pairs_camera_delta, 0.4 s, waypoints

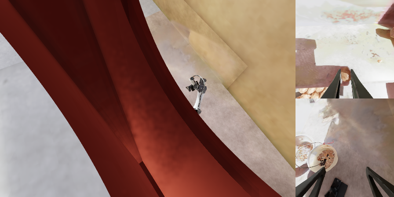R 470 -146 1760, -42 -22 88, 82 -52 26, 93. L 91 540 1673, -64 63 44, -52 -78 36, 24. Camera 1904, 0 -43 -90

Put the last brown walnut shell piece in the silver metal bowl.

R: position x=+0 y=+0 z=+0 rotation rx=+0.1 ry=+0.8 rz=+0.4 | L: position x=+0 y=-66 z=-68 rotation rx=+1.2 ry=+8.7 rz=+12.3 grip=-2
